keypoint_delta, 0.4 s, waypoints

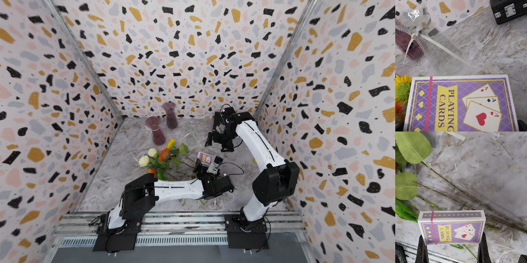R 105 574 377, -39 92 6, 92 39 -5, 98. L 57 655 325, -9 31 95, 90 44 -6, 88. Camera 793, 2 76 64, 100 -2 0

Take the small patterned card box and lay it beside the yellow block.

R498499497498499492497501490 L506494495500494502509504502
